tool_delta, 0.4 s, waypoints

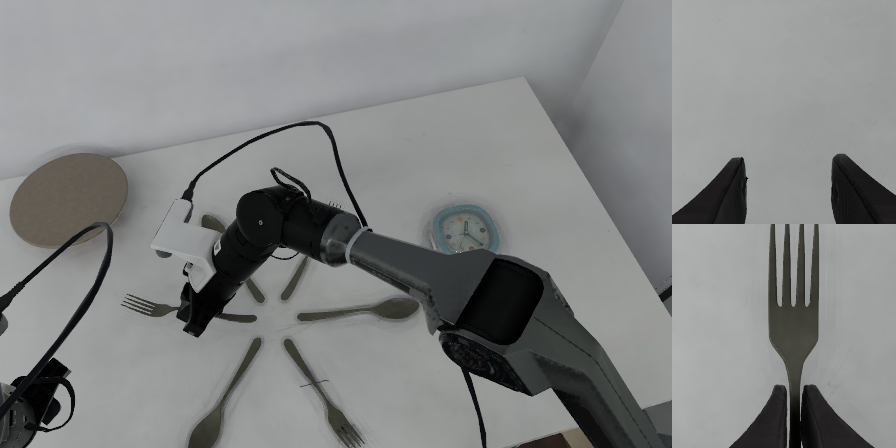R -190 696 296, -57 80 -17, 13 29 95, 5. L -334 637 138, -24 95 18, 57 -2 82, 35. Camera 770, 0 85 53, 100 0 0

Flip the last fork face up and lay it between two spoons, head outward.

R511516533486500463495 L508497504502503504500
